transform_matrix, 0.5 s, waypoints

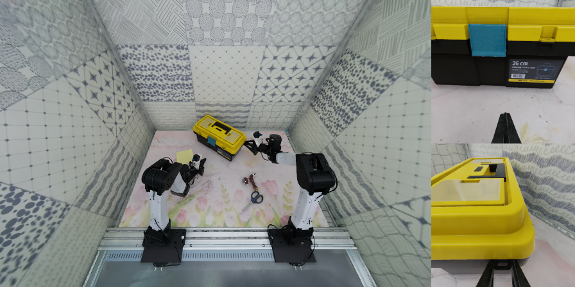R 508 -155 124, 58 77 -28, 80 -60 0, 19. L 406 129 75, 81 -57 -12, -58 -82 1, 0. Camera -44 61 802, 63 -1 -78, -1 -100 1
right matrix: 0.171 0.799 0.577 0.508 0.223 -0.602 0.767 -0.155 0.960 -0.003 -0.281 0.124; gripper: 0.019
left matrix: 0.103 -0.577 0.810 0.406 -0.058 -0.817 -0.574 0.129 0.993 0.012 -0.118 0.075; gripper: 0.000

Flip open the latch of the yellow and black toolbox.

right matrix: 0.155 0.843 0.515 0.479 0.223 -0.538 0.813 -0.151 0.962 -0.011 -0.272 0.124; gripper: 0.000
left matrix: 0.102 -0.577 0.811 0.406 -0.058 -0.817 -0.574 0.129 0.993 0.011 -0.116 0.075
